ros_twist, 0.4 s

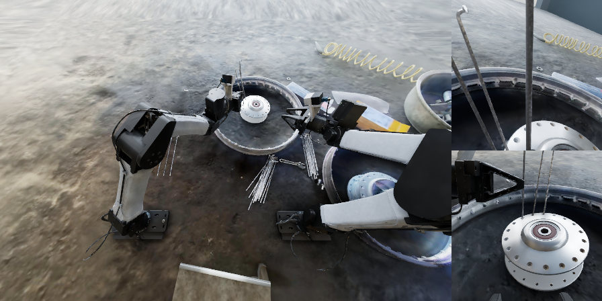R 408 -266 143, 61 76 -23, 78 -63 -2, 39. L 533 -80 132, 77 -63 -8, -58 -75 31, 2. Camera 50 -9 562, 41 0 -91, 1 -100 0

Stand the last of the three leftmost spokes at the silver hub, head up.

right_twist: {linear: {x: 0.000, y: 0.000, z: 0.000}, angular: {x: 0.00, y: 0.00, z: 0.00}}
right_gripper: {position: 0.040}
left_twist: {linear: {x: 0.000, y: 0.000, z: -0.002}, angular: {x: 0.00, y: 0.00, z: 0.00}}
left_gripper: {position: 0.000}
